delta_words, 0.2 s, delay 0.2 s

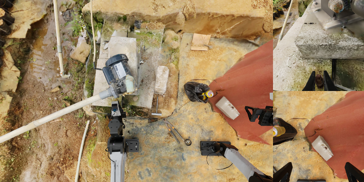R 558 643 -31, 0 89 45, 100 0 0, 95. L -134 814 -7, -11 47 88, 99 8 9, 16. Camera 945, -2 100 8, 100 2 0

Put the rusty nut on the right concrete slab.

R right 0 L right 55 up 13 near 3 tipaway 3 cw 6 tipright 2 close 15
